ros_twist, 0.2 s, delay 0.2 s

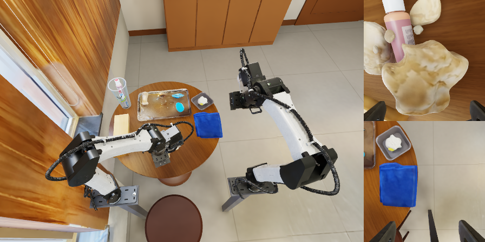R 284 -262 249, 47 0 -88, 0 -100 0, 69. L 171 107 65, 27 11 -96, -91 -28 -29, 91. Camera -193 2 900, 53 -2 -85, -7 -100 -3

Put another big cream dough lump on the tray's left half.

right_twist: {linear: {x: 0.000, y: 0.000, z: 0.000}, angular: {x: 0.00, y: 0.00, z: 0.00}}
right_gripper: {position: 0.069}
left_twist: {linear: {x: 0.009, y: 0.001, z: -0.029}, angular: {x: -0.02, y: -0.01, z: 0.02}}
left_gripper: {position: 0.092}
